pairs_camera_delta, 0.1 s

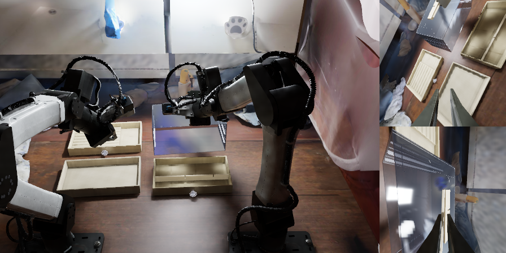R -8 -48 1155, -44 6 90, -5 -100 4, 11. L -215 20 1016, 33 29 90, 49 76 -42, 21. Camera 761, 0 -81 -58

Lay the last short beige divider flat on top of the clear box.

R: position x=+12 y=+24 z=-28 rotation rx=-2.5 ry=+0.7 rz=-0.8 grip=-1 | L: position x=+0 y=+0 z=+0 grip=+1
